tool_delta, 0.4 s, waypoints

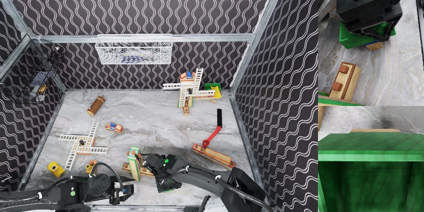R 29 860 215, 0 100 0, 98 0 21, 52. L -122 803 197, 77 59 25, 9 30 -95, 45. Camera 914, -1 79 62, 100 1 0

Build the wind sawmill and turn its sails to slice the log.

R520507470500500488459 L500500500500500500501
